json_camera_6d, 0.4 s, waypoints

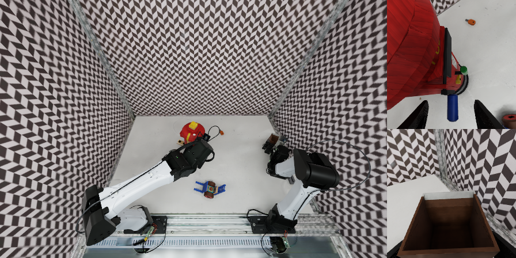R 534 97 862, 45 -50 74, 88 36 -30, 90. L 17 110 658, 17 -11 98, 85 52 -9, 57. Camera 797, -1 -63 -78
{"right": {"position": [0.534, 0.097, 0.862], "rotation": [0.116, -0.789, -0.603, 0.883, 0.360, -0.301], "gripper": 0.090}, "left": {"position": [0.017, 0.110, 0.658], "rotation": [0.495, -0.849, -0.186, 0.852, 0.516, -0.090], "gripper": 0.057}}

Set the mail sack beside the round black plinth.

{"right": {"position": [0.534, 0.097, 0.862], "rotation": [0.115, -0.790, -0.603, 0.884, 0.358, -0.301], "gripper": 0.049}, "left": {"position": [0.017, 0.110, 0.658], "rotation": [0.496, -0.848, -0.185, 0.851, 0.517, -0.091], "gripper": 0.057}}
